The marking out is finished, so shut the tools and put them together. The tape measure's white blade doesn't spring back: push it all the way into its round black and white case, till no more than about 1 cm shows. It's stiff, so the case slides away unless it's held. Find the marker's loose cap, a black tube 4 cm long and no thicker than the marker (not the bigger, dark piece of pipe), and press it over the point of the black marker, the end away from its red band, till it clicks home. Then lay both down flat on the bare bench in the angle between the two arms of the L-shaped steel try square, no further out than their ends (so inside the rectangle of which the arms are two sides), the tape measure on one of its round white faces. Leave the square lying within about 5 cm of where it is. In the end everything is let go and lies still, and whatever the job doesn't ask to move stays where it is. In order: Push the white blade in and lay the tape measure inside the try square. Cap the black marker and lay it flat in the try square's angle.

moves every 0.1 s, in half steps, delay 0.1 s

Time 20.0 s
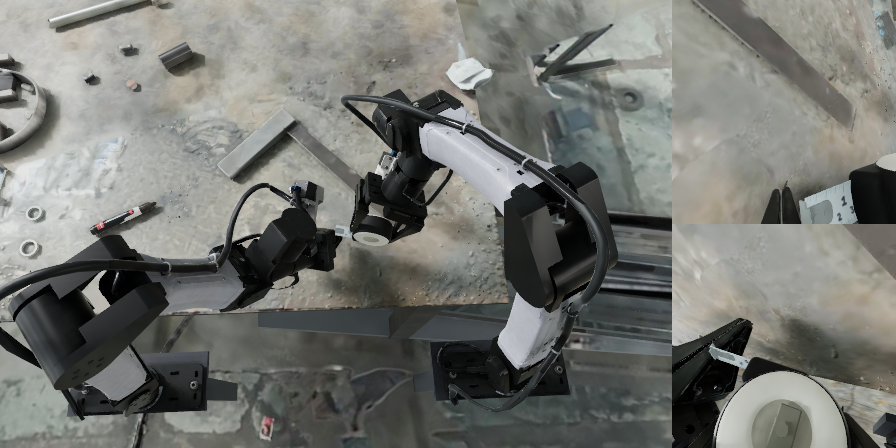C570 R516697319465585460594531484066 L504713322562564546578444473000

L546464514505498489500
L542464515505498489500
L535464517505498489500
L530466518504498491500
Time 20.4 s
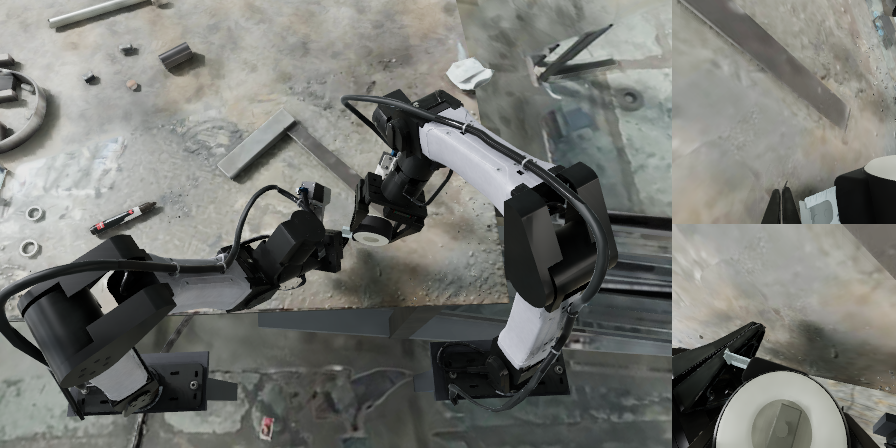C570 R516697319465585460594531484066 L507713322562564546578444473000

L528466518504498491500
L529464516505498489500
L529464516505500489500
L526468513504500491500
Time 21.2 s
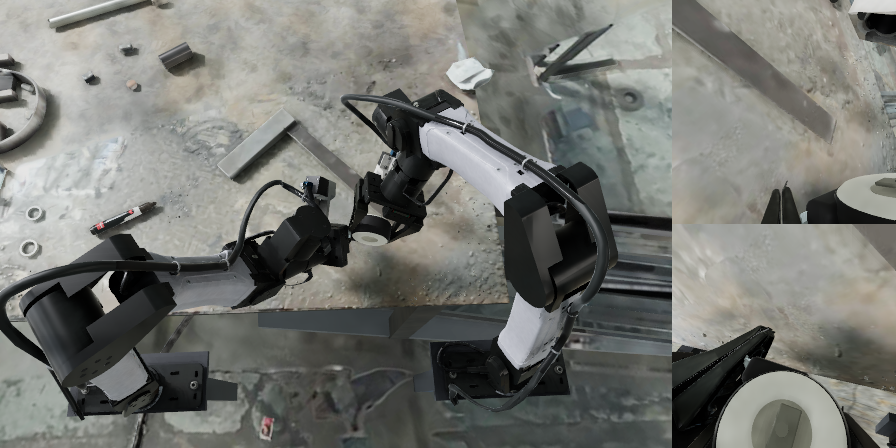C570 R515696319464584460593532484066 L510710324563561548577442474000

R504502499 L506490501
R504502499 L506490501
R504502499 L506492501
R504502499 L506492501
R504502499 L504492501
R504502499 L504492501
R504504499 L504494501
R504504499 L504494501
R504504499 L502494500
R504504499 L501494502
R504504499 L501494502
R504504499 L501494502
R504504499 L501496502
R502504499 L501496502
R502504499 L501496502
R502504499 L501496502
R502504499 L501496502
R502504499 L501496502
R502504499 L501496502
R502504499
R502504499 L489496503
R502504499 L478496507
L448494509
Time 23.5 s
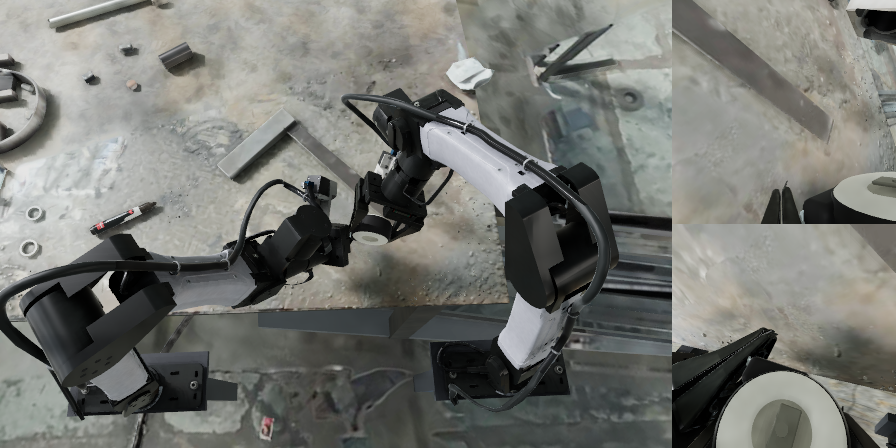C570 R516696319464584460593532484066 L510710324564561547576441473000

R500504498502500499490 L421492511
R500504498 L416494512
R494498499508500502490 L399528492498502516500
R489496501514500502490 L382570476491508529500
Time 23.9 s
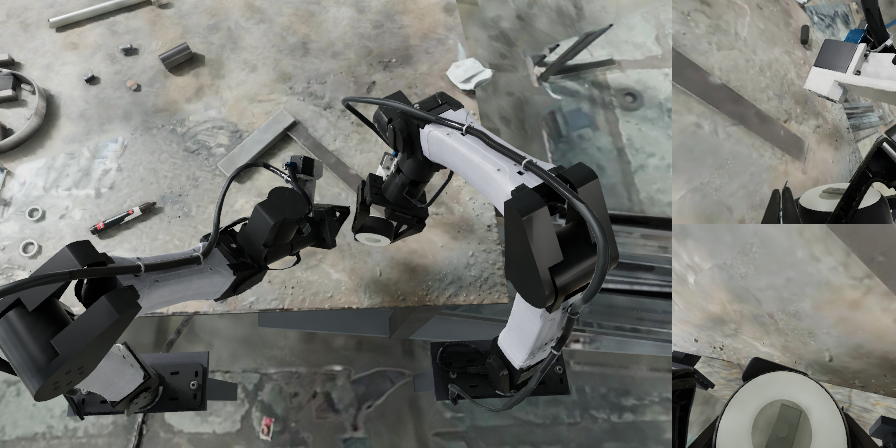C570 R517698319466586461594530485066 L507698330570550551569435469000

R490496499518502501490 L366578474490508532500
R494488500516502500490 L396574471489508528500
R494488500519504499490 L401572466491514529500
R493492504525504498490 L392578462492518533500
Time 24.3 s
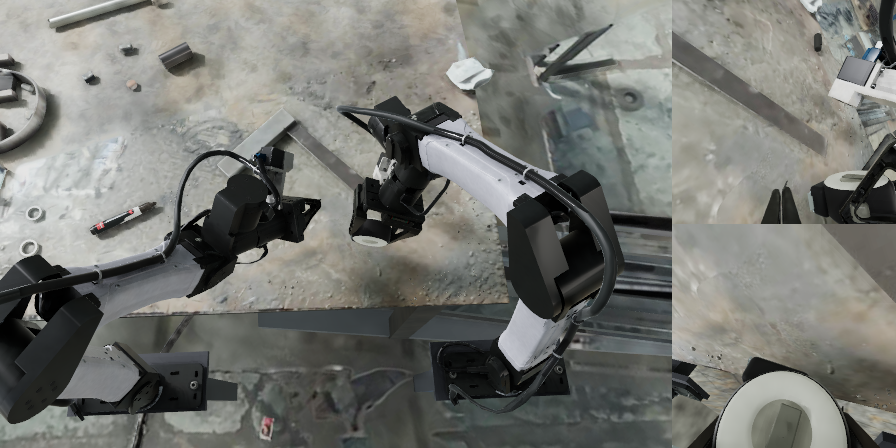C570 R516700319467589468594531488066 L494697332569552550571439465000

R493494502530502497490 L375578464493520535500
R498492501524504496490 L401570460494518531500
R497492503524504496490 L406570457494522531540
R496496507528504495490 L400574456492526533540
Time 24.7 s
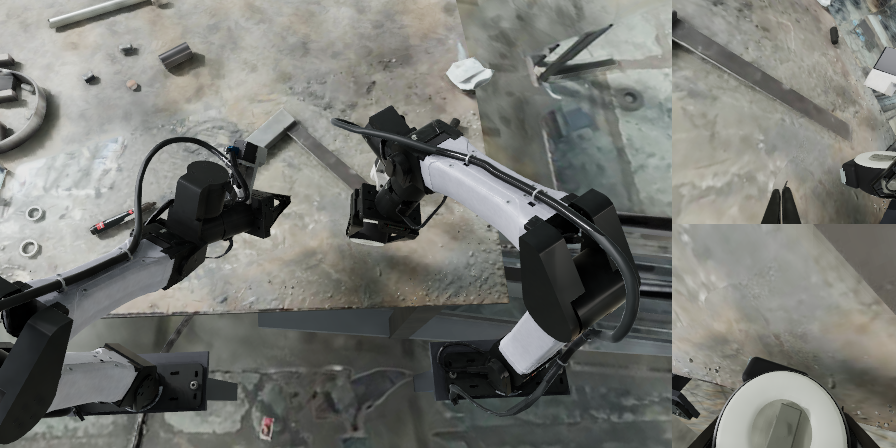C570 R515701319469593481595530493066 L481697333568556547573446458009

R496496507530504495490 L386572460493526533532
R499494506526504496490 L415560462497524528511
R500494508526504494490 L424546466502528525505
R498496510531504493490 L417542468500530525500
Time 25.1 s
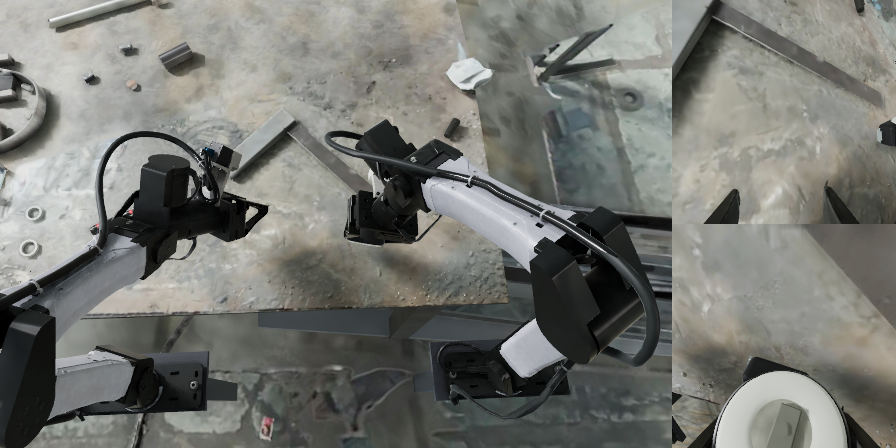C570 R514703319471595493596529497066 L466701333565564541575455452049

R495496511534504494490 L404542473501530527500
R499492510526506496490 L435540471501526521500
R501494513530506495490 L438544469501528521500
R498498516537506493490 L427552463495528521500
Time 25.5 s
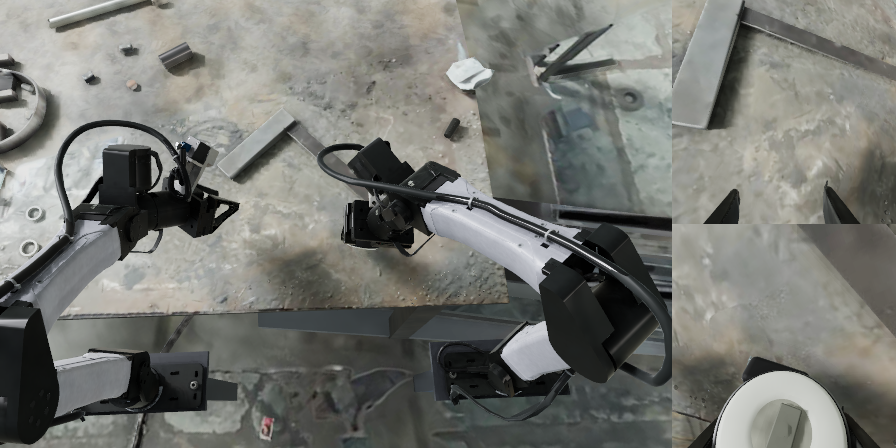C570 R513704319473596507596527502066 L454700334563567539573466441049

R498496514537506493490 L425556464491524520500
R502496515539508492490 L425556464493526521500
R501496521546508491490 L423554464493530521500
R503492519539508493490 L440552462492524516500
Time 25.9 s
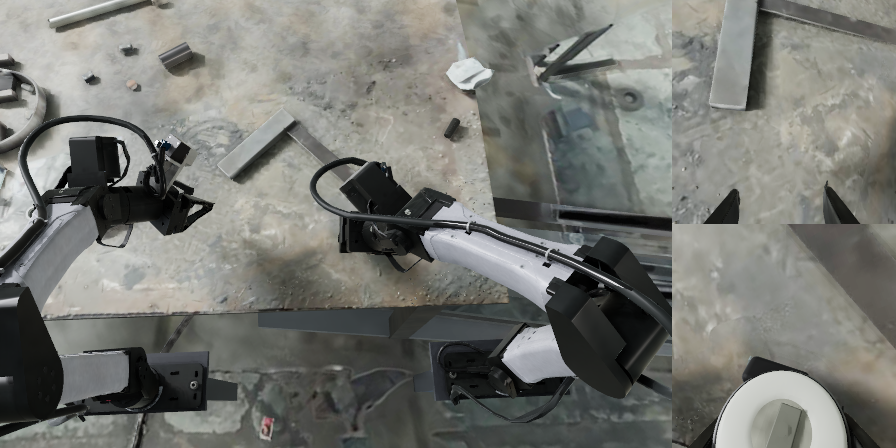C570 R511707319475594523597524507066 L442700335559572536571475434049

R505494520541508492490 L439552464494526517500
R504494524550510492490 L434552458491528518500
R503490519539508493490 L449552458488522514500
R507490520542510490490 L446554459490524514500
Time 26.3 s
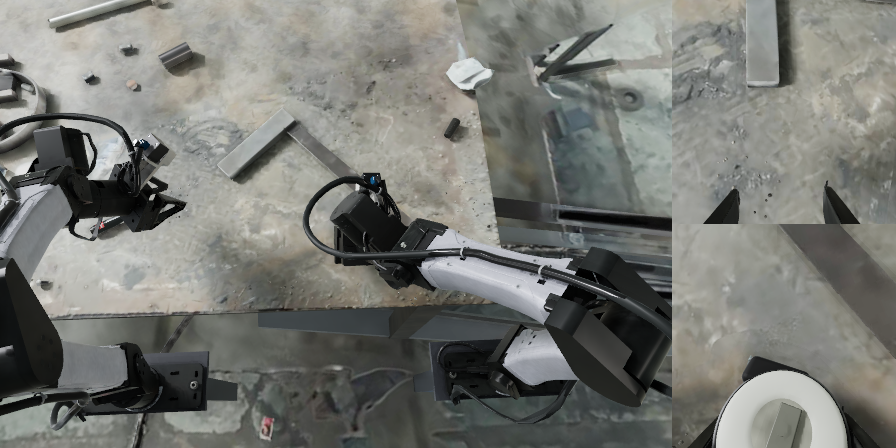C570 R510709319478588541597519512066 L430701337556575535566485426049

R503488528550510492490 L437554455486526515500
R502486523541510494490 L447556455484520513500
R513494522540512490490 L445556457486522515500
R510498525546512489490 L444556453484524514500
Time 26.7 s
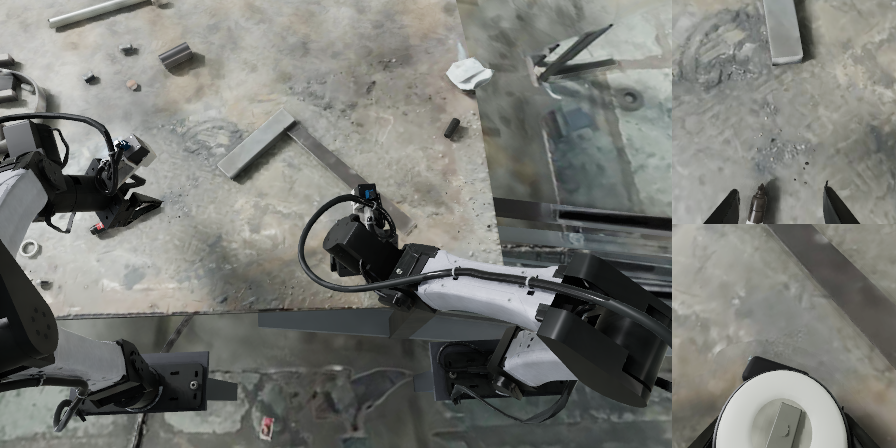C570 R508710320479579557598515515066 L420701338553578533559494420049

R509500521538510489490 L450556454482518512500
R516504517537510485490 L457558452483518510500
R513498520538510487490 L466556448482518508500
R510496517536508487490 L465556450480516507500
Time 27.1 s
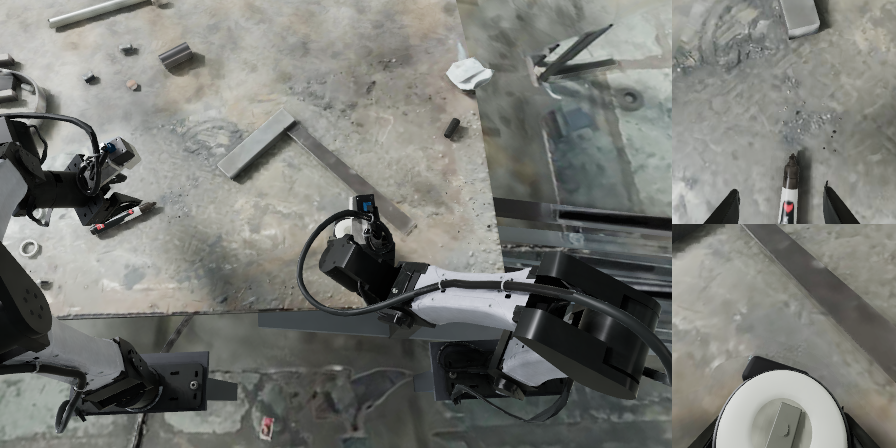C570 R507711321481568571598511516066 L411702340548581533553503415049

R516498517531510485490 L476556448478514505500
R514500516530510487490 L483556446477512502500
R513502516532508488490 L487556445475510500500
R513504514528508487490 L494556445474508497500
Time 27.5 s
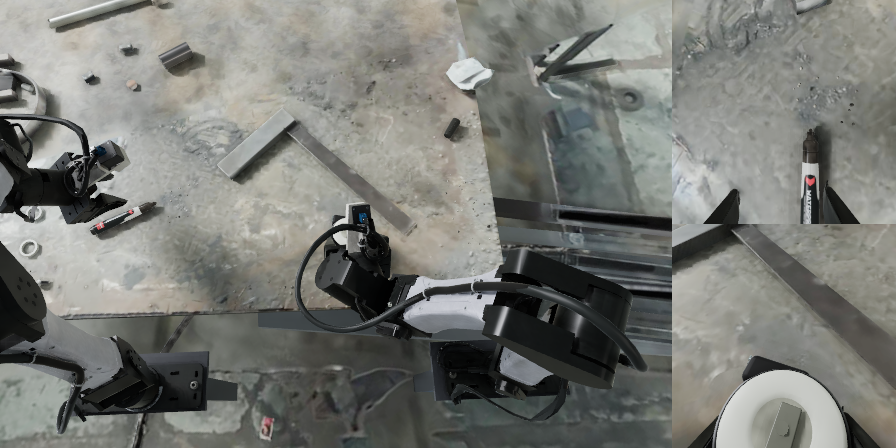C570 R506712322482558579598508516066 L405702340545583532548508412049

R518508511522508487490 L502554445474504495500
R516506510515508489490 L508552444473502493500
R514508510513506491490 L510550445473500491500
R510508509512506493490 L510550445473500491500
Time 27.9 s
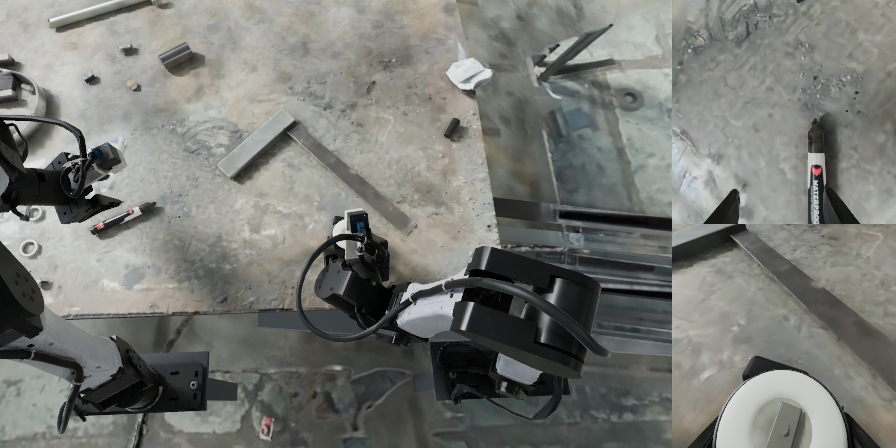C570 R507715323484553583599503516066 L403703341544584532545510411049

R510504509510506494490 L512550445473500491500
R511502505506506493490 L512544452477500494500
R512502503504504493490 L512532462483500496500
R511502505506504493490 L508520475488500497500
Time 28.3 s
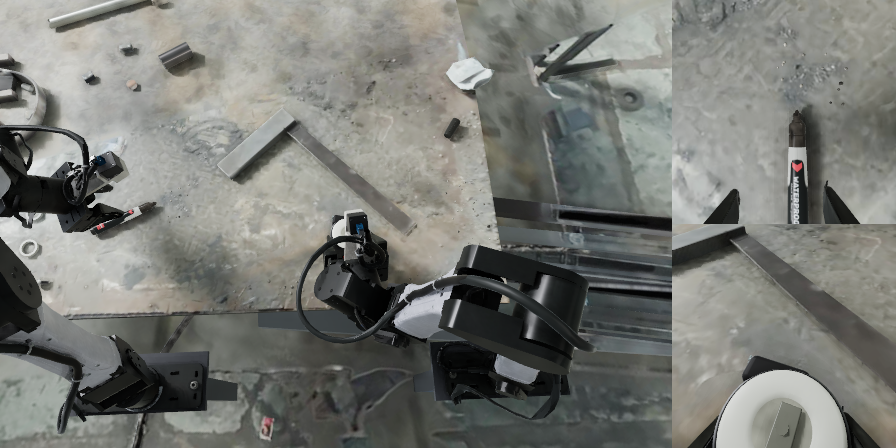C570 R507716323485551585599503516066 L404707336546585524545501411049

R511502505506504493490 L505510489
R512502503504504493490 L503504495
R512502503503504495490 L503502497
R508500502
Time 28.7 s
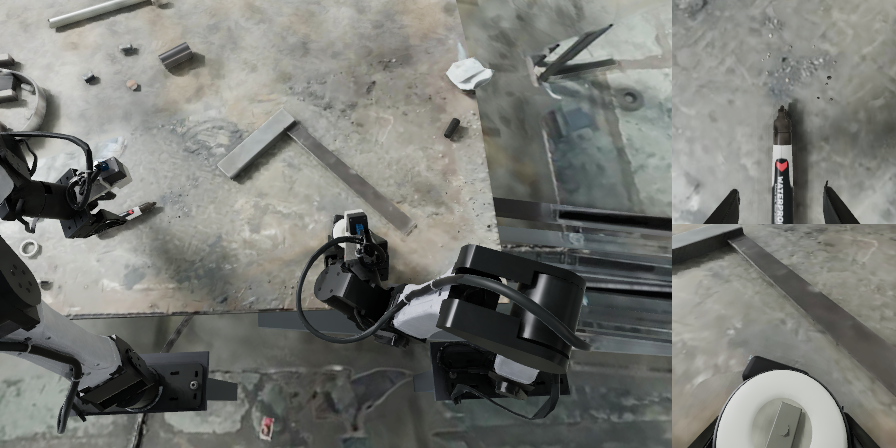C570 R507716323486550586599501515066 L404709334547586522545498411049

R506500501
hold
hold
hold
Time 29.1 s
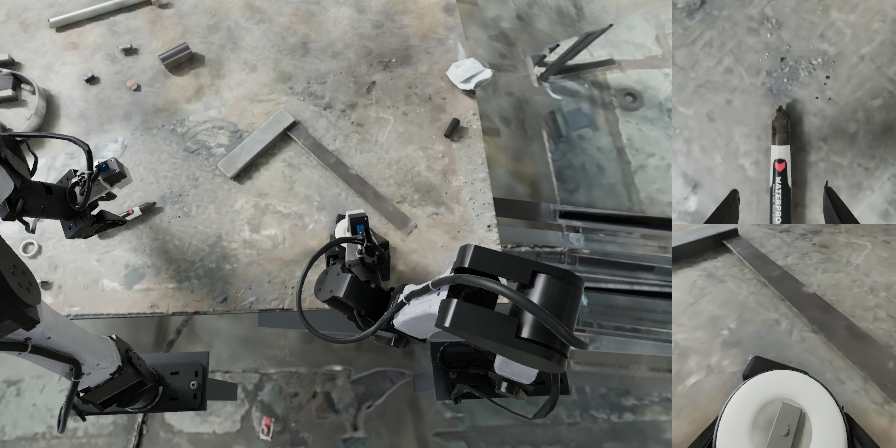C570 R508716324488549586599500514066 L404709334547586521545497411049

hold
R498500500500500500527
R498500500500500500527
R498500500500500500516
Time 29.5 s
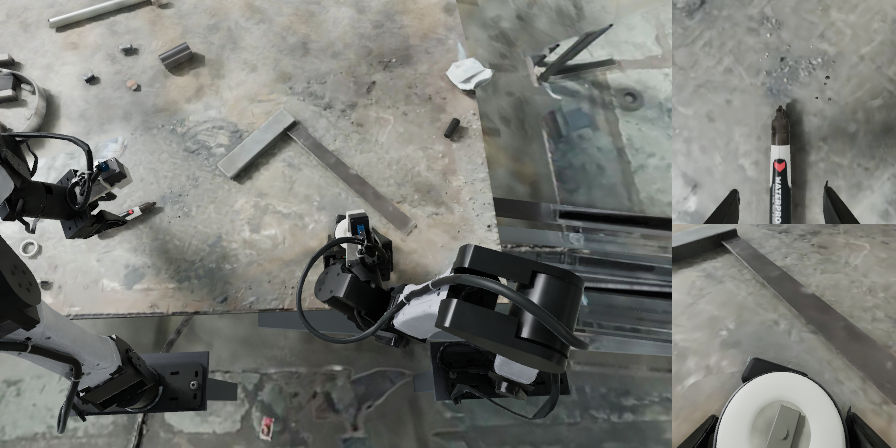C570 R508716324488549587599499514082 L404709334547586521545497411049

R496502499
R496502499
R496502499
R496486499
R496470499
R491432502
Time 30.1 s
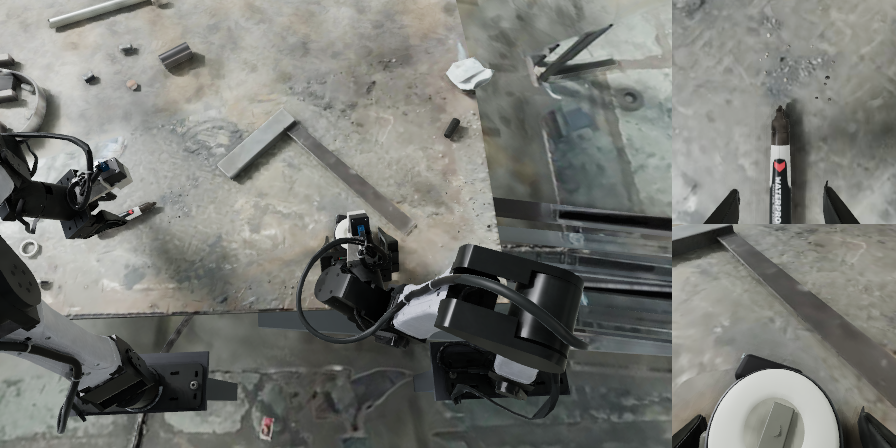C570 R510716323490550586599496513091 L404709334547586521545497411049

R482396506503498511500
R478384515504502517500
R482392522503504519500
R506424543500510516500
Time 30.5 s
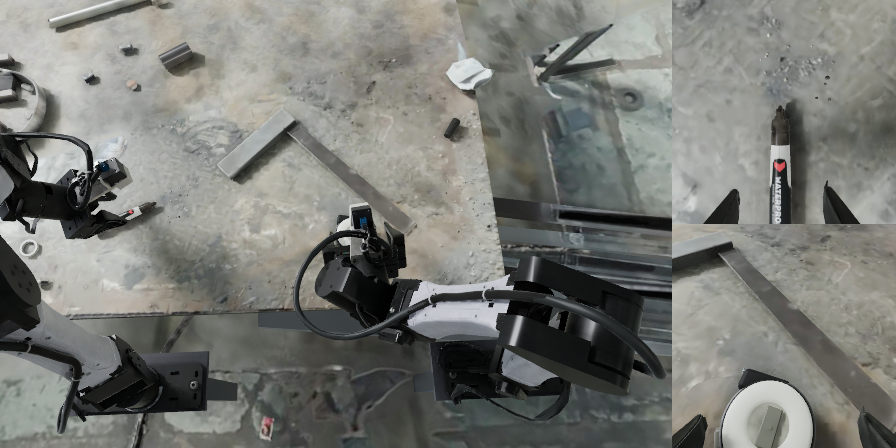C570 R511706323492551585599493513091 L404709334547586521545497411049

R526446560496518515500
R525464554495514513500
R523472554495514513500
R528476561495514513500
